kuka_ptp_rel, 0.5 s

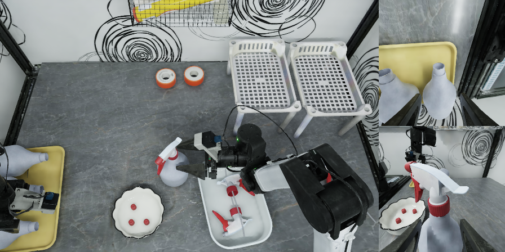R joints 24 119 47 62 -63 -9, 324 14 126, 1 100 -8, 100 -2 -1, 59. L joints 24 84 61 -76 -7 109, 175 405 117, -20 5 -98, -98 -8 19, 58. Camera 6 1 845, 50 -1 -87, -2 -100 0

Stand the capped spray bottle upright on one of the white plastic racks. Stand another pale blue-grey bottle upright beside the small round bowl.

R: PTP_REL {A1 1.66, A2 1.37, A3 1.88, A4 0.15, A5 1.51, A6 0.88}
R: GRIP(55.4)
L: PTP_REL {A1 1.50, A2 7.84, A3 -0.93, A4 3.88, A5 -0.54, A6 1.10}
L: GRIP(54.0)
